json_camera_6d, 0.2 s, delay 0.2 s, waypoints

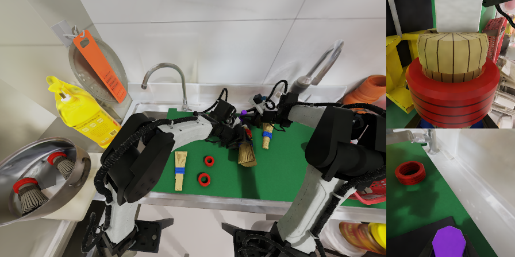R 255 -69 636, -76 -15 63, 52 -71 47, 26. L 219 63 529, 84 42 33, 51 -42 -75, 47. Camera 556, -3 -56 -83
{"right": {"position": [0.255, -0.069, 0.636], "rotation": [-0.381, -0.685, -0.621, 0.522, -0.714, 0.466], "gripper": 0.026}, "left": {"position": [0.219, 0.063, 0.529], "rotation": [0.177, -0.804, 0.568, 0.507, -0.420, -0.752], "gripper": 0.047}}

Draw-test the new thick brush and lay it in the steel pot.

{"right": {"position": [0.255, -0.068, 0.636], "rotation": [-0.380, -0.687, -0.619, 0.527, -0.711, 0.466], "gripper": 0.000}, "left": {"position": [0.223, 0.068, 0.539], "rotation": [0.187, -0.814, 0.551, 0.496, -0.406, -0.768], "gripper": 0.001}}
